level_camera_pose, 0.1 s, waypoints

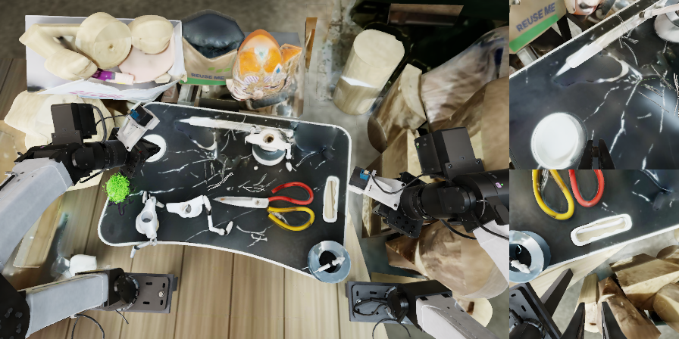R 241 581 114, -23 97 12, 45 0 89, 18. L -260 630 270, 47 77 43, 69 -2 -73, 7. Camera 712, -2 95 32, 100 3 0
R560645278477597512545500589018 L435657318547577543569498427007

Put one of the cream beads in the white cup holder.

R560645278478597512546500589018 L425669324549575544568499426000
